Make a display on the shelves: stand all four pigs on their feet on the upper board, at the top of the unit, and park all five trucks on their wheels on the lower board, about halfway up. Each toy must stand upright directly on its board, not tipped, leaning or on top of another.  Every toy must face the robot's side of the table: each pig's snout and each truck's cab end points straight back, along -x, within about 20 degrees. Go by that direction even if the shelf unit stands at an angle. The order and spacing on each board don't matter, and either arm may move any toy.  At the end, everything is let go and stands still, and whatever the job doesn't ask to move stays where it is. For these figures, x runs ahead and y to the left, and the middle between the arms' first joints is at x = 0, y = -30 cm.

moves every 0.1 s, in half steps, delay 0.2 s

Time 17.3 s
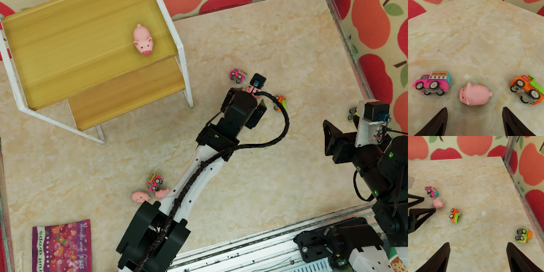C580 R578648288489558581599502512070 L534682316546558567583498445065

L510520517
L504510514
L503508511
L498508506
L498510501
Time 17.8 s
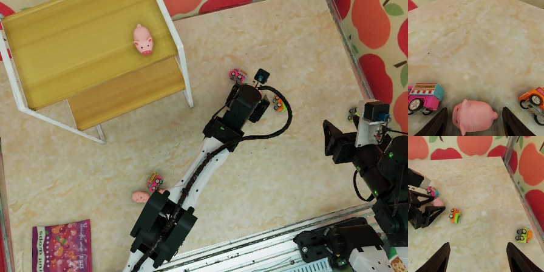C580 R578648288489558581599502512070 L537687320546559566583498444065

L496510499
L496506501
L496504501
L496504501
L496504501
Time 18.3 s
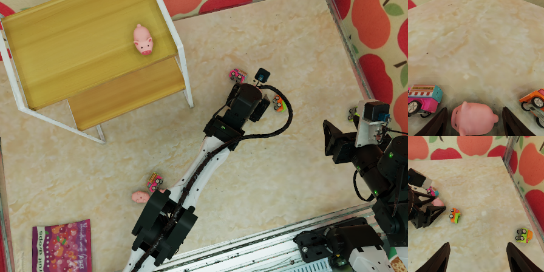C580 R578648288489558581599502512070 L537687320546560566583498444065

L496504501
L498504501
L498504501
L498504501
hold
L497496503
L498496501
L499496502
L502496501
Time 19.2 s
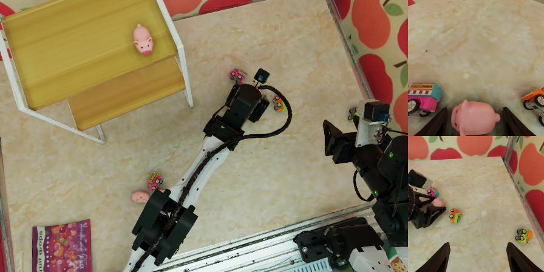C580 R578648288489558581599502512070 L536688320545561565583498444065

L502496501
L502496501
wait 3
L500498500502500499495
L500500500502500499495
L500500500502500501492
L501500498502500501492
L501500498502500501492
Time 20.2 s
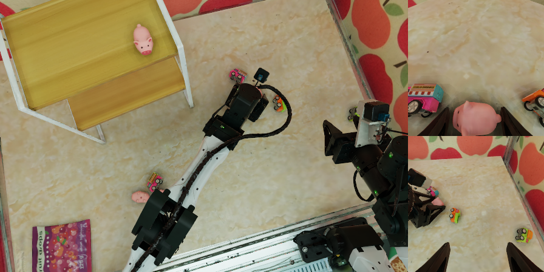C580 R578648288489558581599502512070 L536688321546560566583498444058

L500500500502500499492
L500500500500500500492
L501498498500500500492
L500498500500500500492
L500498500500500500492
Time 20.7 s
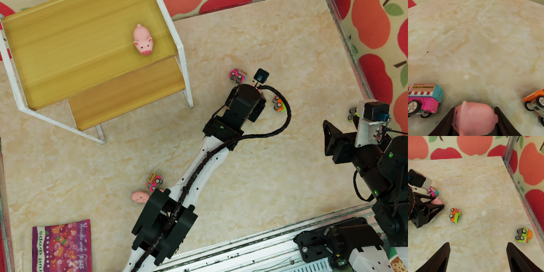C580 R578648288489558581599502512070 L536688321546560566583498444044

L497488497498494499495
L491478495494488500495
L476468483488470499506
L461456470484452498500
L441456437482428499500
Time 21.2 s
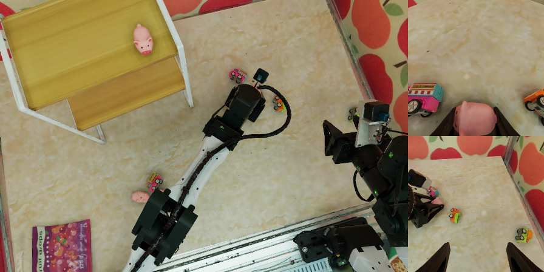C580 R578648288489558581599502512070 L536689321545560566584498446043

L436458411482410499500
L435462386492402500500
L433462377502400499500
L431468385512410501500
L430468401520420502500
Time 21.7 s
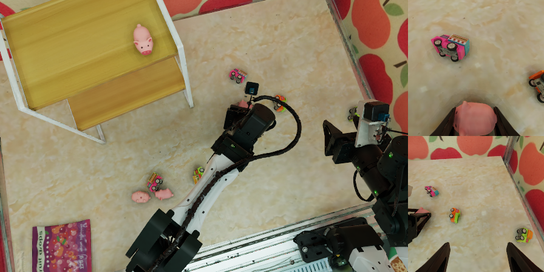C580 R578648288489558581599502512070 L527686302511569572599496489043

L441476429522438502500
L446484447522450502500
L456490471518464503500
L466494482514474502500
L476492491510482503500
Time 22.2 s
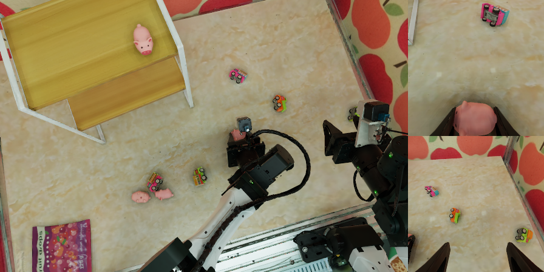C580 R578648288489558581599502512070 L521688286486563576598498520043

L479498492507488504500
L483496495505490504500
L483496495503492505500
L485496494503494505500
L487496494503494505500
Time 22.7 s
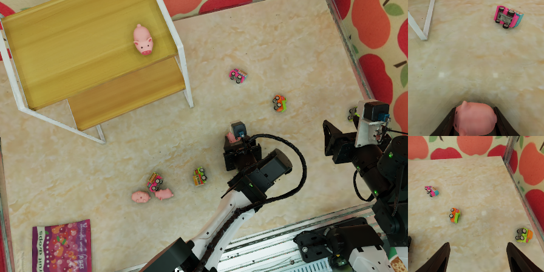C580 R578648288489558581599502512070 L519689285482561577597496525043

L487496494503494505500
L487496494502494507500
L487496494500494506500
L490498493500496506500
L493498494
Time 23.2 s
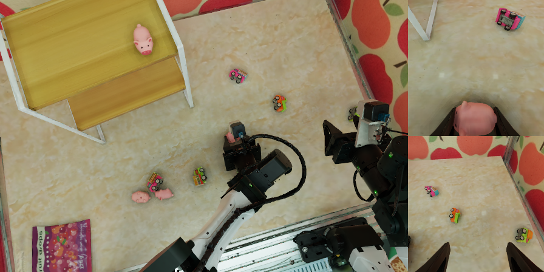C580 R578648288489558581599502512070 L518688285480560578596497527043

L499498498
hold
hold
hold
L501496502
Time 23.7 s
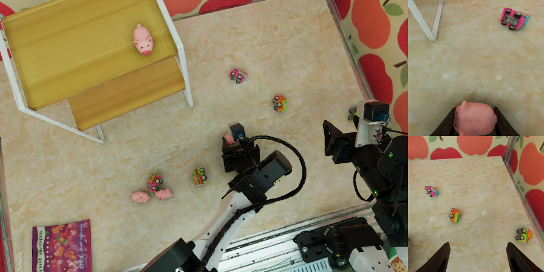C580 R578648288489558581599502512070 L517688285478560577596499528043

L501496502
L504496501
L501496502
L501496502
L501498502
L501498502501500498528
L502498501501502498528
L504498501501502498516
L504498501
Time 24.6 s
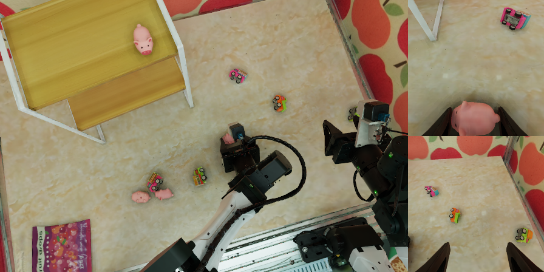C580 R578648288489558581599502512070 L517688285478560577596499528070

hold
hold
L501490490498500499500
L500484479498498501500
L519460470499506498500
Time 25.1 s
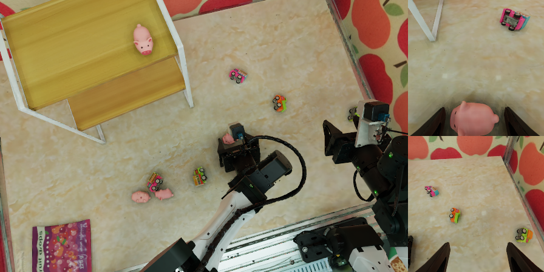C580 R578648288489558581599502512070 L518688285478559577596499528070

L537440465502512494500
L541438474505530491500
L539448486505546491500
L517474492505568497500
L506488502507584498500
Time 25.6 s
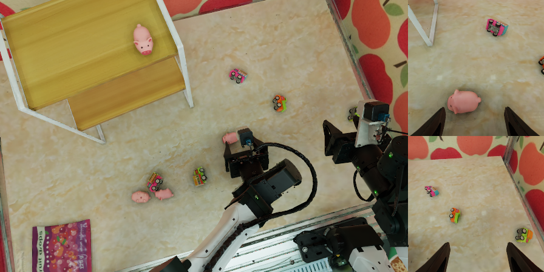C580 R578648288489558581599502512070 L523679279490559580599495516070

L495494505509598498500
L500488508514606496500
L509480505516612494500
L516478496519618493500
L515480492517616490500
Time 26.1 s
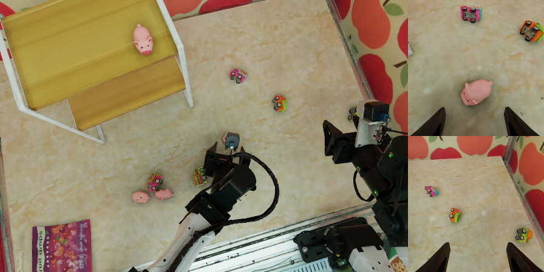C580 R578648288489558581599502512070 L514683277528562573594496467070

L506486487515614490500
L502484492515604490500
L500488494513596489500
L510494495511580491500
L513506489507568491500
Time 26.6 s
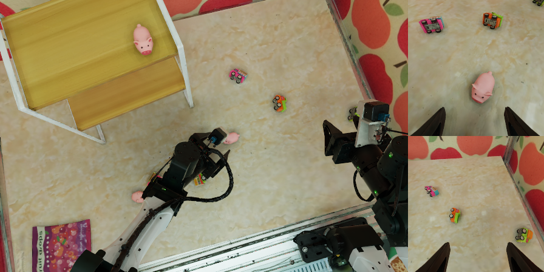C580 R578648288489558581599502512070 L507680280565557550562498422070

L515518484500554494495
L513522485498546493495
L525526499498536493492
L539532509498530493492
L552540509495522495492
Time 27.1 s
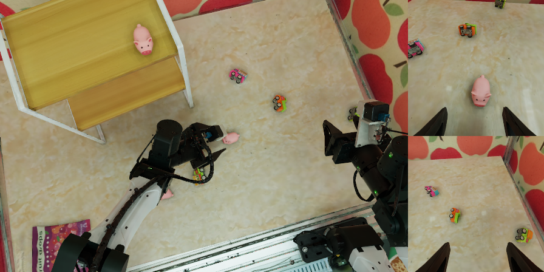C580 R578648288489558581599502512070 L508679282579552533537501407064

L555544503493518494493
L550542493493514496495
L546534492493512496500
L533526495493508494500
L527522501495506495500
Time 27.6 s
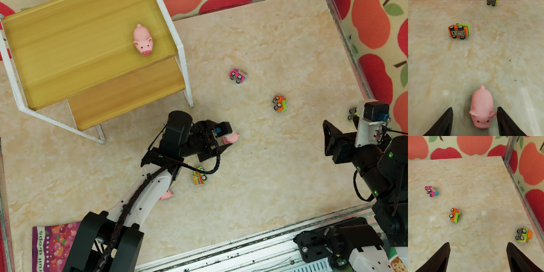C580 R578648288489558581599502512070 L516685284581552526530501405053

L518520501495504495500
L516516502495504495500
L512514501495504495500
L512512501497504495500
L512514501497504495500
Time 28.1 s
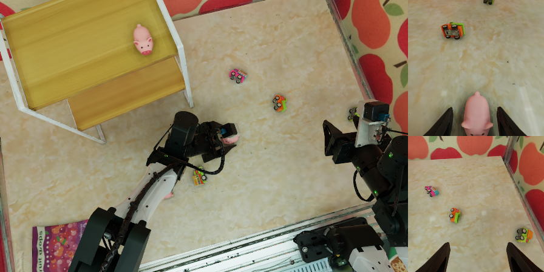C580 R578648288489558581599502512070 L518686284582552525529501404053

L511514499495504495500
L509512498495504495500
L507506496497504497500
L507498498
L504494499
hold
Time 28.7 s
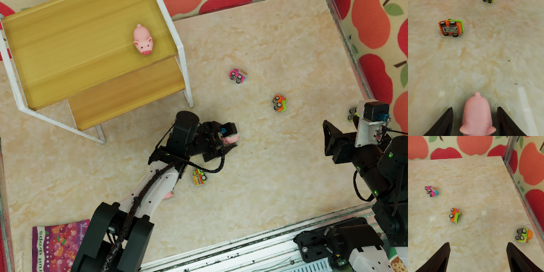C580 R578648288489558581599502512070 L519688285583551523528499404053

hold
hold
hold
L498502499500500500495
L498502499500500500495
L498502499500500500492
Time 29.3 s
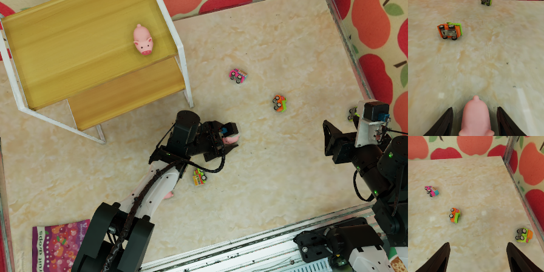C580 R578648288489558581599502512070 L519687285583551523527499404050

L498502499500500500492
L500502500500500500492
L500502500500500500492
L500502500500500500492
L498502499500500500492
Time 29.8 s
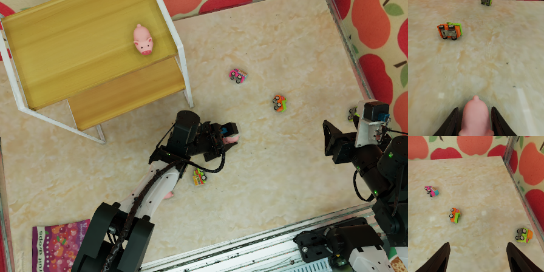C580 R578648288489558581599502512070 L519687285583551523527499404036

L500502500500500500492
L500502500500500500492
L496494499495496503492
L490486497493494504492
L477468502489484509495
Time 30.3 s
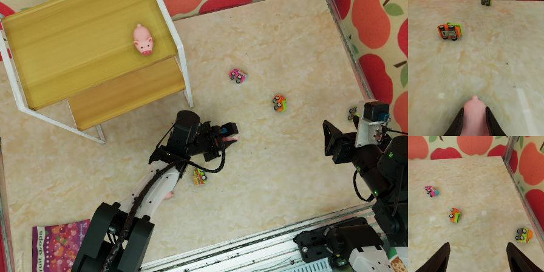C580 R578648288489558581599502512070 L519687285583551523527499404024

L462450508486472513495
L438412512484454518506
L418382512486440521500
L395364512485426523500
L378360511485418523500
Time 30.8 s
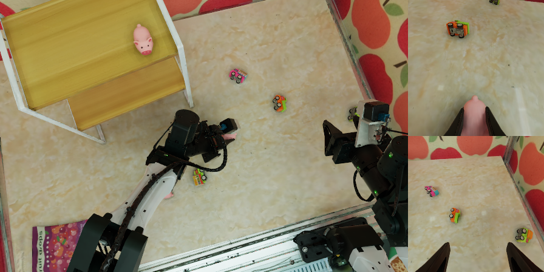C580 R578648288489558581599502512070 L515679285576557530541494409024

L369370508486410521500
L364382503484408520500
L365382501487406517500
L364372503492404514500
L362358502499404510500
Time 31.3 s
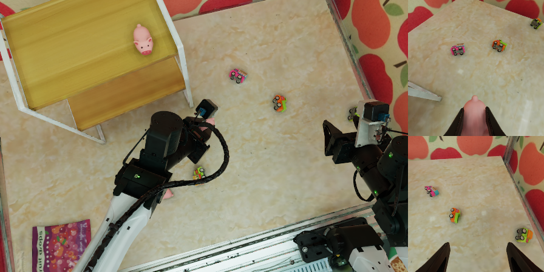C580 R578648288489558581599502512070 L497651287550565558578497437024

L359350499504404509500
L358348495509404507500
L357350490511404505500
L365354486516410502500
L371354484518416501500
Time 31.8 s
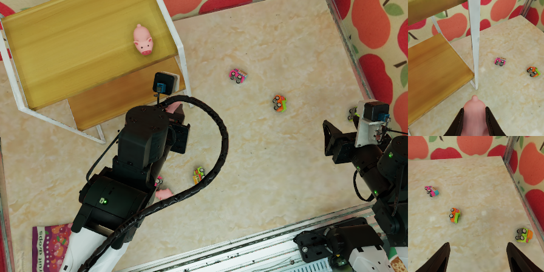C580 R578648288489558581599502512070 L479623291514562577598499483024

L390382485516430502500
L408414488512442503500
L428460490505458505500
L442484492498468506500
L455492489498476506500
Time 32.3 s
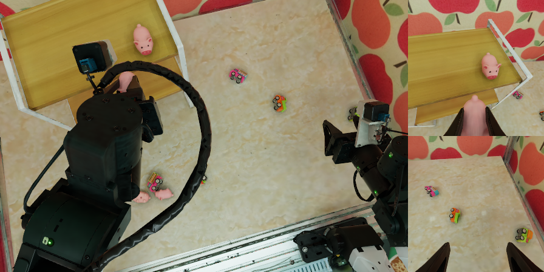C580 R578648288489558581599502512070 L465598291488551585598495517024

L463488490501480504500
L468488487501484504500
L470488487501486504500
L472488490503488505500
L472488490503488505500
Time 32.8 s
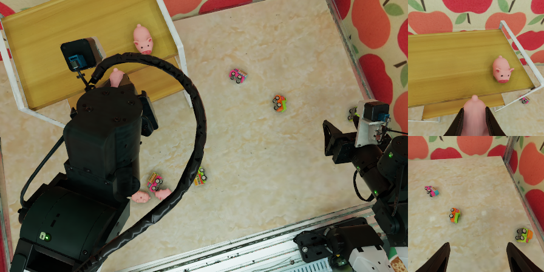C580 R578648288489558581599502512070 L463598291483552583597496522024

L476488491503490505500
L482490491501492504500
L490490493
L493490494
L499490496
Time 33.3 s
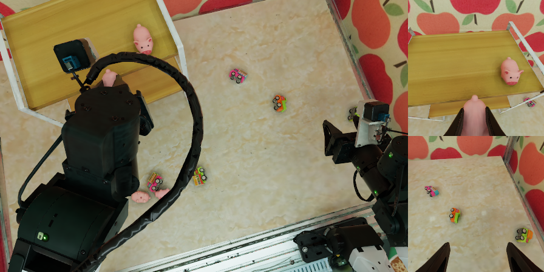C580 R578648288489558581599502512070 L460598290477552582596499527024

L501494498
L501494498
L501494498
L501496498
L501496498
L502496499
L501496498
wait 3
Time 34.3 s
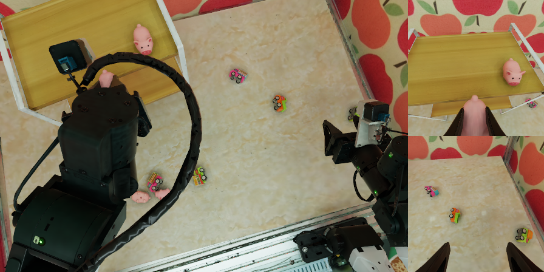C580 R578648288489558581599502512070 L459597290477551583596499528024

hold
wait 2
L498500529500504500500
L494498557
L487506582
L486532594497504503500
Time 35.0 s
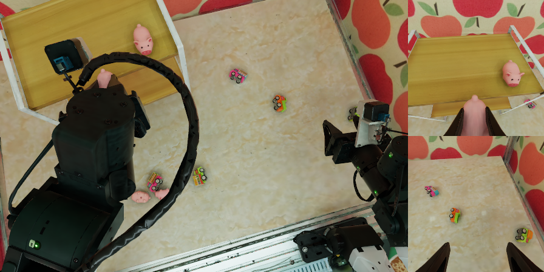C580 R578648288489558581599502512070 L459595291477550584596497528024

L492560579491504504500
L498562566491504504500
L505546547495506503500
L508534538
L506532529
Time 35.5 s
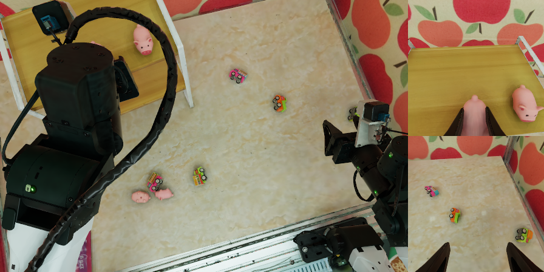C580 R578648288489558581599502512070 L454598303476551583596497529024

L505542524
L505540518495502503500
L506528514
L507514512
L505514512
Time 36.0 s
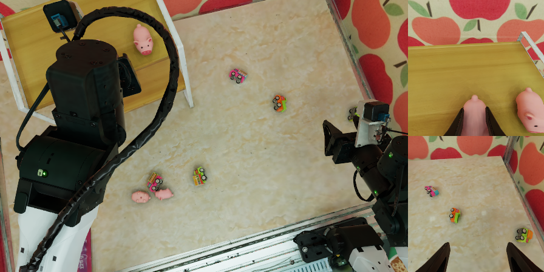C580 R578648288489558581599502512070 L454601305477551583596497529024

L505514512
L505514512
L505516510
L505516510
L504518507
L505518505
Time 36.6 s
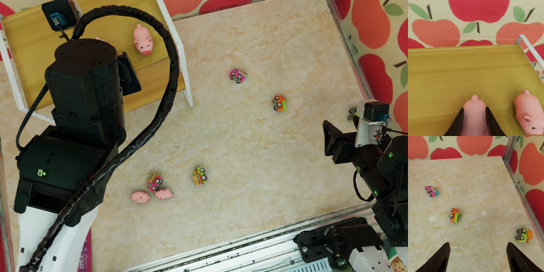C580 R578648288489558581599502512070 L454601306477549584596497528024

L503516505
L503512503
L502506501
hold
hold
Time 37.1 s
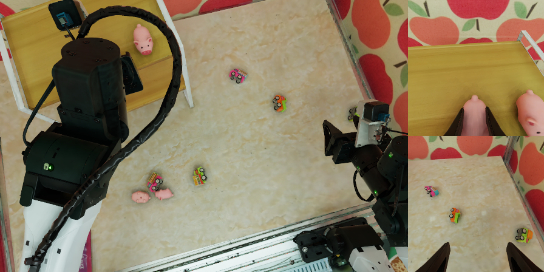C580 R578648288489558581599502512070 L454603307477551583596498528024

L502496499
L502496499
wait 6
L498496499500500500529
L498496499500500500529
L500496500500500500517
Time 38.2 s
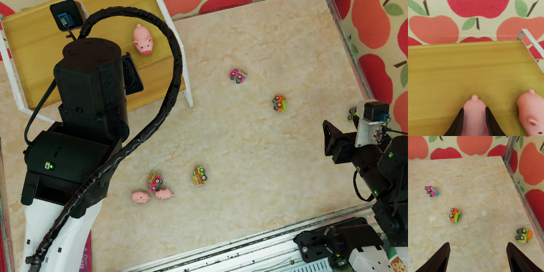C580 R578648288489558581599502512070 L454603307477551583596498528030

hold
hold
hold
R498516501485514515500 L501502488494500500500
R493532504471530529500 L507500475491500502500
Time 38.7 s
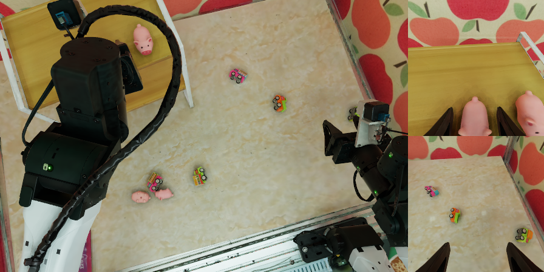C580 R578648288489558581599502512070 L454602307477550583596497528052

R486540513455544541500 L512474466496500501500
R479542521447552547500 L516450459502500499500
R480540526442558550500 L503446453507498496500
R479544523438562551500 L484458448509496496500
R479538521438564551500 L452502420503492497518
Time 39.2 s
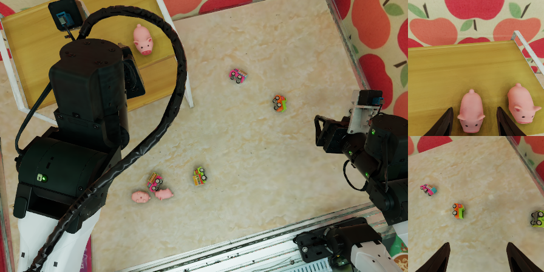C580 R575657291491576564597522487070 L458598304479551584597498525052

R474542520435564552500 L431530399501490498518
R473546513433564554500 L413550390503490497509
R472546511431564553500 L409552395507490496500
R474544511429566552500 L416558401510494495500
R470542510426566554500 L421564405509496496500
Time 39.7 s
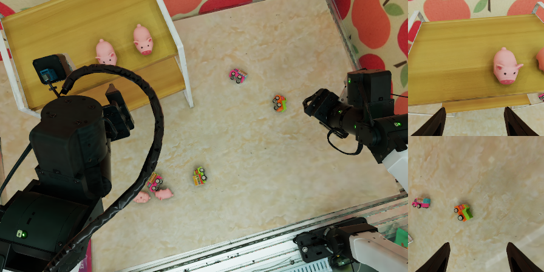C580 R570664299486591539578534447070 L447608286475557578596501529070

R470542510426564554500 L423568405507498496500
R469540508426564554500 L425570406507500498500
R474538509430558549500 L425572406509502498500
R476536512435554546500 L427576404509504498500
R479530507444544536500 L427578404508500500500
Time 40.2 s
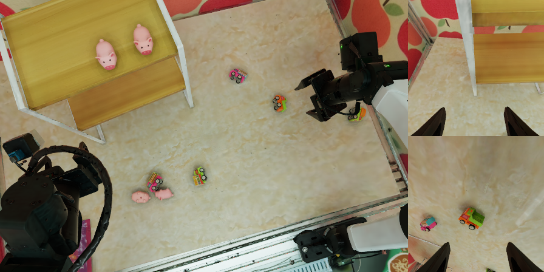C580 R565674308465593509536523409070 L427628261471560575593500536070

R484522499454536531500 L429578407508498500500
R487514488463524521500 L442564425508500502500
R491508487470518516500 L456550444508500502500
R496504484478512510500 L475526470508504502500
R497504482481508507500 L487516482508504502500
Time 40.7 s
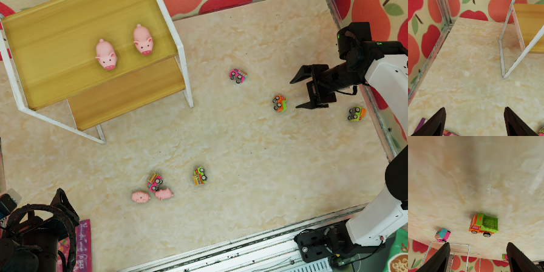C580 R562678312451587500514508401070 L410645240465561571589498545070

R499504481484506506500 L496506493508506502500
R500504479484504504500 L501502498505506504500
R499504481484504504500 L502500501505504504500
R501506482484502504500 L502500501505502504500
R501506484487502502500
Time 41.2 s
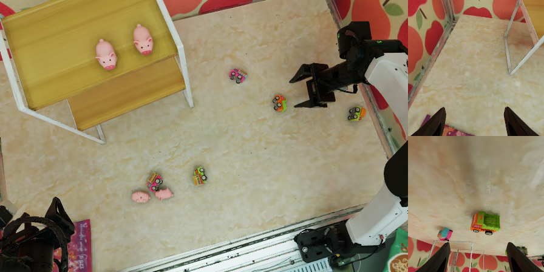C580 R562678312449586499512506401070 L408647238466560572590498544070

R501504488491502502500
R500500492
R499500496
hold
hold
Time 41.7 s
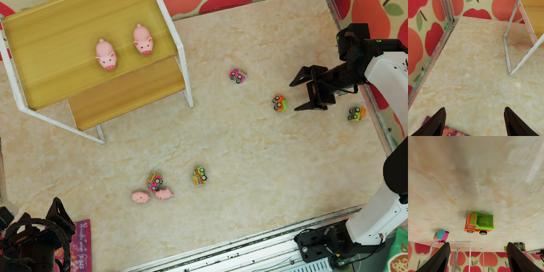C580 R562679310448585494510500401070 L409647238466559573590498543070

hold
hold
R487522502502500501500
R471542506506500502500
R464554502
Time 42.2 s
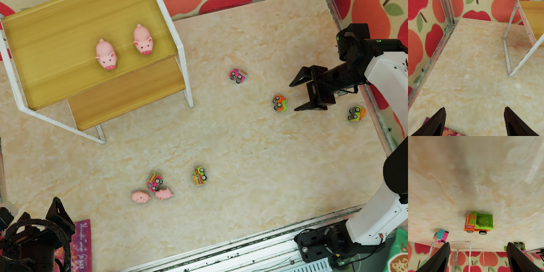C580 R562679310448585495510500401070 L409647238466558574590498543070

R460556501502498501500
R463544504
R470538504
R479528500
R482524497
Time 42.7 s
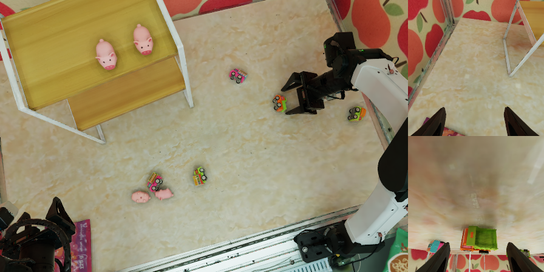C580 R557687309448585495510500400070 L409647238466558574590498543070

R486518498
R486514498
R488510499
R488510499
R488510497
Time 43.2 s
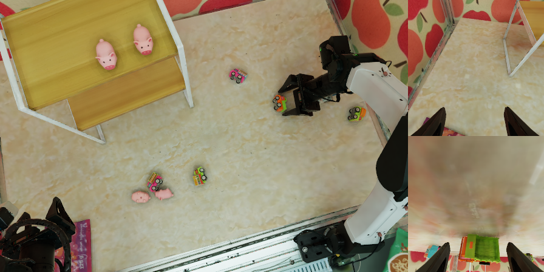C580 R557689310448585496509501400070 L409647238466558574590498543070

R489510495
R491508495
R494506498
hold
hold
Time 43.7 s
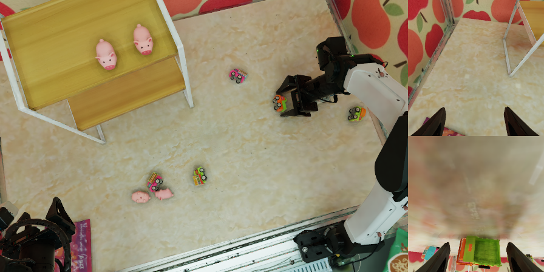C580 R555690309448585495510501401070 L409647238466558574590498543070

hold
hold
R500500500498498499495
R500500500498498499495
R500498500498498499492
R500496500500500500492
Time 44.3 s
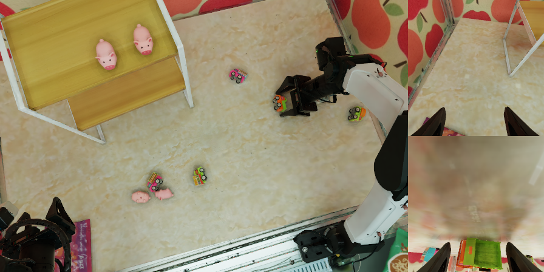C580 R555691309448585495510500401066 L409647238466558574590498543070

R502496501500500500492
R500496500500500500492
R500496500500500500492
R501496502500500500492
R501496504502500501492
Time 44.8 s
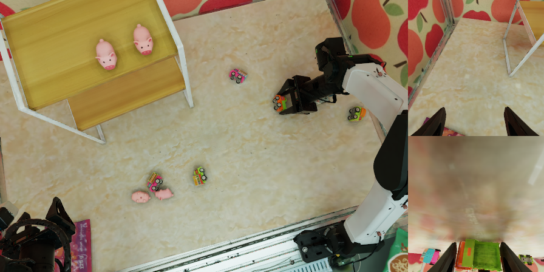C580 R555691309448585494510499401051 L409647238466558574590498543070

R501498504502500501492
R499500502502500501492
R499500502502500501495
R499500502500500500495
R500486500502496501506
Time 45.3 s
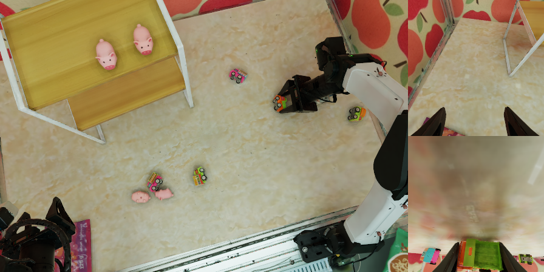C580 R555690309448585494510500401047 L409647238466558574590498543070

R499472498503492503500
R489460501515478506500
R482452503526466510500
R469458499539448515500
R457460496551436519500
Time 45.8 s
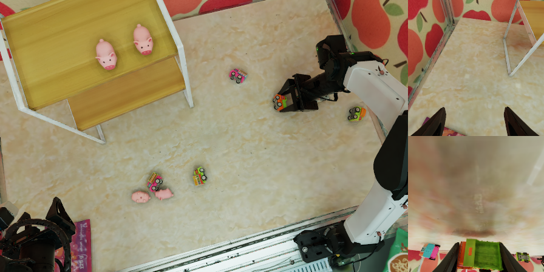C580 R555689309447585494515502401047 L409647238466558574590498543070

R448462493560424523500
R444464492568418526500
R442468492571416527500
R442470492575416528500
R441468494579416531500
